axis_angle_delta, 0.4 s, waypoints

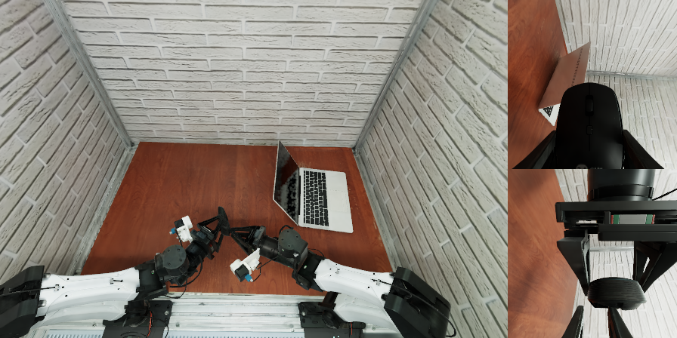R 183 3 197, 41 91 -9, 10 5 99, 21. L 205 46 214, 83 -55 -6, 9 1 100, 58. Camera -122 -45 882, 63 -1 -78, 1 -100 2

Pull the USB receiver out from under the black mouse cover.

right position: -0.1 0.3 0.8; rotation: 0.95 -0.07 0.32 1.6; gripper: 2.1
left position: -0.2 -0.2 0.1; rotation: -0.09 -0.03 -1.00 1.2; gripper: 5.0
